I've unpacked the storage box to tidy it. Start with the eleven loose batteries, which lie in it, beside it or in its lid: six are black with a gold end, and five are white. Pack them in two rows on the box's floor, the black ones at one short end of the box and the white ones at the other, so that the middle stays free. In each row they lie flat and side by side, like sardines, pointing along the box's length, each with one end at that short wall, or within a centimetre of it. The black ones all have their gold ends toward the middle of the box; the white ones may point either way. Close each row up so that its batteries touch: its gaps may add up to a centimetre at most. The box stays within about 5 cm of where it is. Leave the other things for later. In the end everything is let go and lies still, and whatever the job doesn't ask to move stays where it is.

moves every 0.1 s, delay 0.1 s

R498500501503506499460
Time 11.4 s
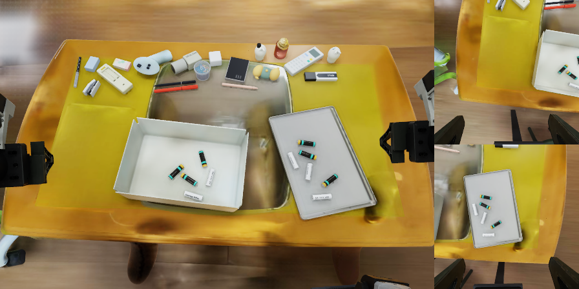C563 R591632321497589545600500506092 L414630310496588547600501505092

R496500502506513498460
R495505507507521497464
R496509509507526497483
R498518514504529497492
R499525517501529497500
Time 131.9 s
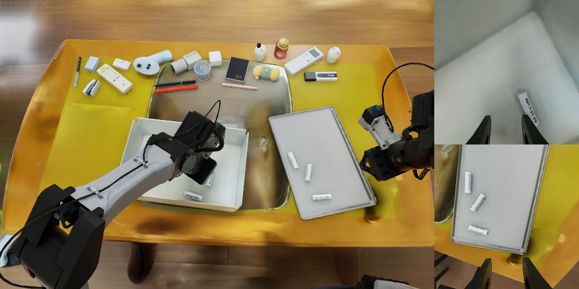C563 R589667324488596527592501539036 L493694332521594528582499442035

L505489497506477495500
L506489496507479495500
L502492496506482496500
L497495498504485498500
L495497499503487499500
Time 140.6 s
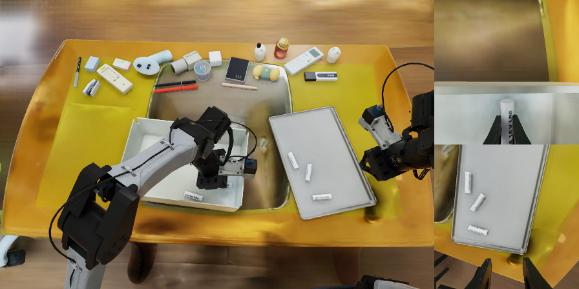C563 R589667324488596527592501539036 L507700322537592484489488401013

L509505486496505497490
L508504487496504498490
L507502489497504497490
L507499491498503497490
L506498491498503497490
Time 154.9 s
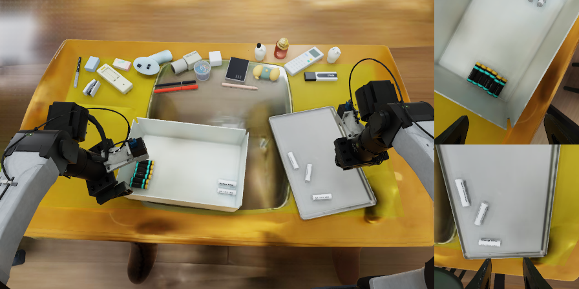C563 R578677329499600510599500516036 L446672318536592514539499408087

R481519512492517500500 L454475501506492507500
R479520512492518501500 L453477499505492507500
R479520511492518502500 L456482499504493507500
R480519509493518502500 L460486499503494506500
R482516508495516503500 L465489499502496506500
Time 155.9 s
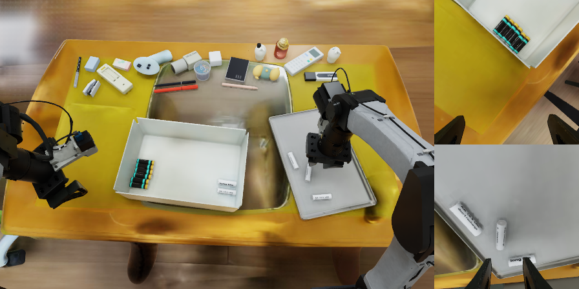C563 R568692332498600491598501482036 L421666316527595518556500417091

R494510500498505501500 L487497498500499503500
R494513498497505501500 L487497499500499503500
R494514497497505501500 L488496499500500503500
R495513496496504501500 L489496499501500503500
R496511494496503501500 L490496499501500503500
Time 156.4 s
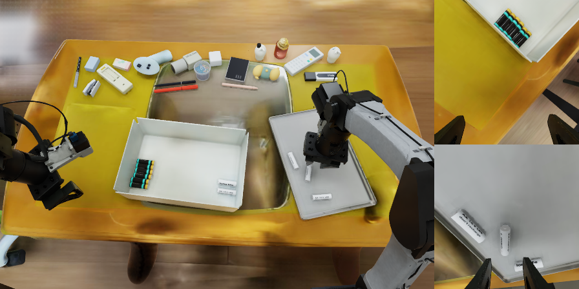C563 R566694333496600491597502476036 L419667315527595517558498419091

R496510494497501500500 L492496500501500503500
R497508495 L493496500501501503500
R497508495 L493496500501501503500
R497508495 L493496500501501503500
R498507496 L494496500501500503500
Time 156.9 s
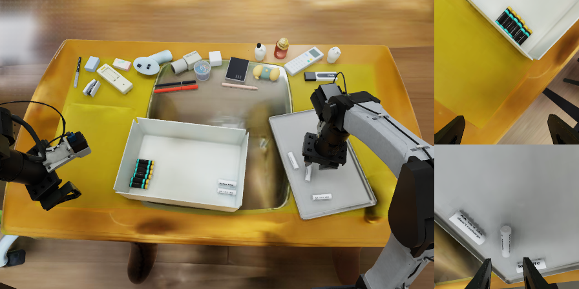C563 R566695333495599490597502474036 L417667315526595517558499419091

R499505497 L497498500
R499502499 L498498500
L499498500
hold
hold
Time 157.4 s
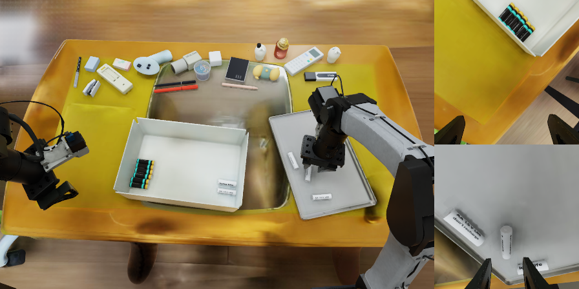C563 R566696332496599488597501474036 L416666315524596517558500418091

hold
R501506502
R502510503499500500500
R502513502
R503511502
R503508502
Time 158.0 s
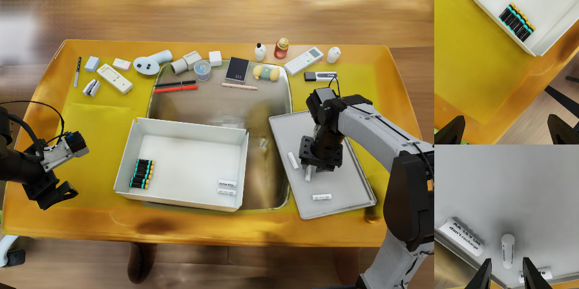C563 R565700333496599487597501474036 L416666315524596517558500419091

R503507502499499500500
R503507501
R503508501
R503507501
R503504500
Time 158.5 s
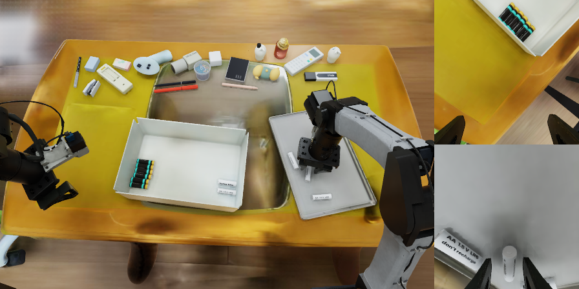C563 R565703333496599487597501474036 L416666315524596517558500419091

R503502499
R503500500
R503500500
R502500500
R502500500
R502500500
hold
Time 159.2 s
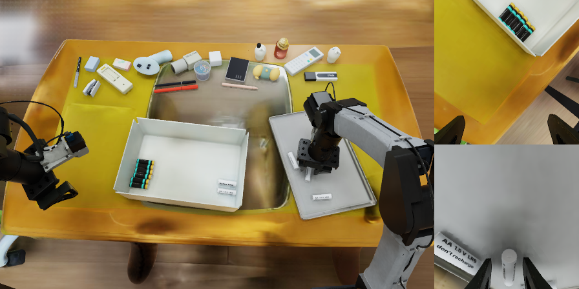C563 R565704333496599486597500475036 L416666315524596517558500419091

hold
hold
hold
hold
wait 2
R501499501500501500471
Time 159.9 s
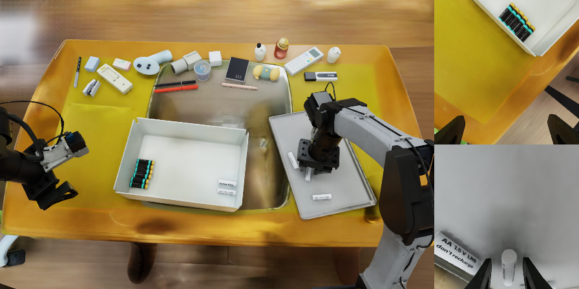C563 R565704333496599486597501476036 L416666315524596517558500419091

R501499501500501500471
R500499501500500500487
R499499501500500500494
R499499501500500500494
R499499501500500500494
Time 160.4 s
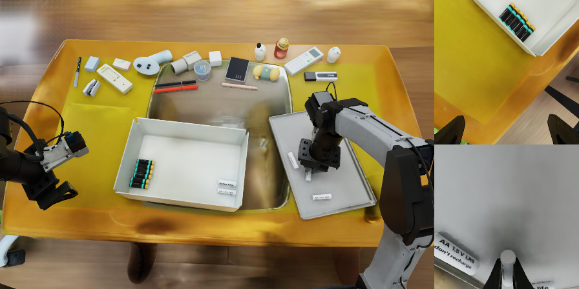C563 R566704333496599486597501475013 L416666315524596517558500419091

R499487503503500500490
R499475505506500501490
R491464511509493500490
R484453517511486498490
R476454519511479497490
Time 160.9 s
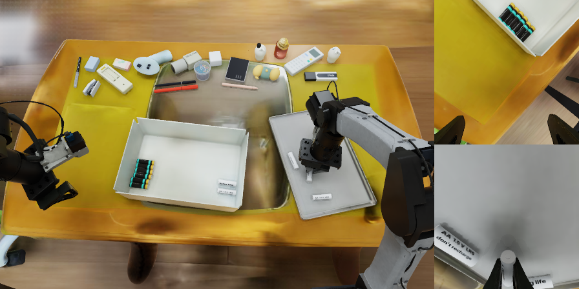C563 R565701333496599486597501477013 L416666315524596517558500419091

R471459516510474496490
R469466510507473495490
R467470509506472495490
R466472509507474495490
R466476508506475495490
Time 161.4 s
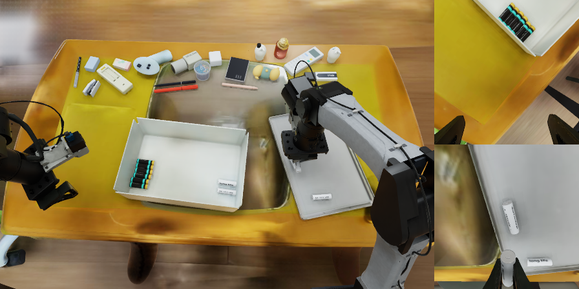C563 R552689335502600492600499509013 L416666315524596517558500419091

R466479507505476495490
R465480507505476495490
R464480507506476495490
R463480506506477496490
R463481506506477496490
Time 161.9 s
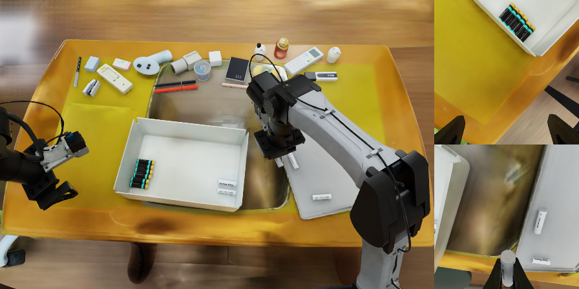C563 R537682336507600498592494539013 L416666315524596517558500419091

R463482506506476497490
R462484506506475497490
R461485506505475497490
R461489505505474498490
R462493505504474499490
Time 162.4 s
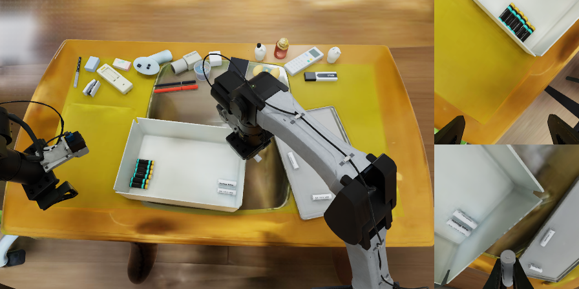C563 R521677336509600505576490564013 L416666315524596517558500419091

R466500502502473499490
R468506501501473500490
R475518497498473499490
R480526495497474499490
R484533496497473500490
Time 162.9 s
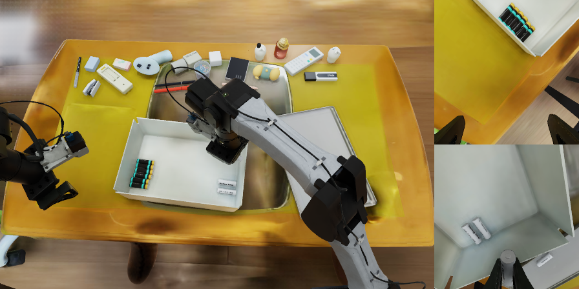C563 R509680336507599507552490585013 L416666315524596517558500419091

R491539492495472498490
R495530490495478497490
R497527490495480497490
R498525491496482498490
R499525490496483498490
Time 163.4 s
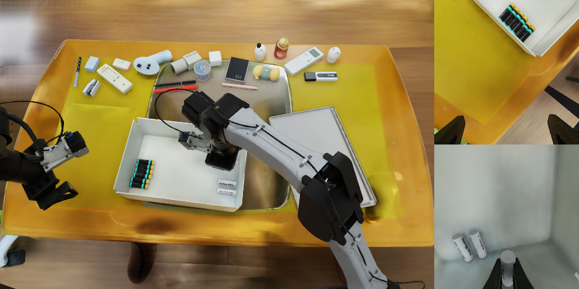C563 R507692336507600506528492596013 L416666315524596517558500419091

R500518490496487498490
R500514490495492497490
R501512489495495497490
R501513489495497497490
R502511488495497497490
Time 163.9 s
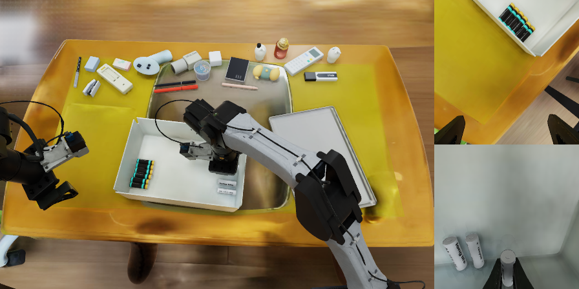C563 R508698334509600503517495598013 L416666315524596517558500419091

R502510489496498497490
R502511488495498497490
R503512488495498497490
R503513487494498496490
R502510488495498497490
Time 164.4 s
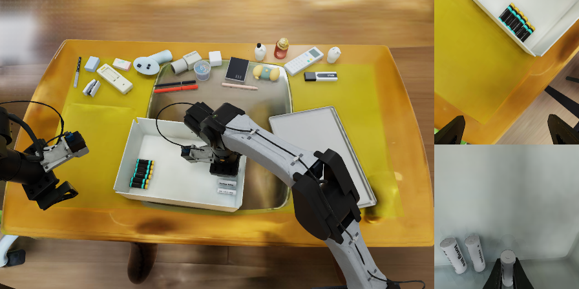C563 R509700333511599501516497599013 L416666315524596517558500419091

R502509490496498497490
R502506492497498497490
R502506492497499498490
R502506492497499498490
R502506492497499498490
R502505492497499498490
R502505494498499498490
